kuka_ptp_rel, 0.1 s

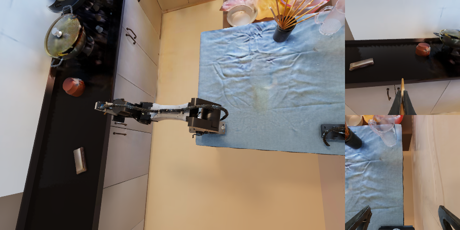R joints -13 76 98 -84 -6 -10, 269 -355 255, 48 0 -88, -2 -100 -1, 93. L joints 85 73 54 10 -2 0, 31 742 258, 6 99 -15, 100 -6 0, 5. Camera -100 197 868, 17 33 -93, 7 -95 -32

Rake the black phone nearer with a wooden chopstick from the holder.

L: PTP_REL {A1 2.80, A2 3.29, A3 2.17, A4 0.95, A5 -0.04, A6 -0.03}
L: GRIP(0.0)
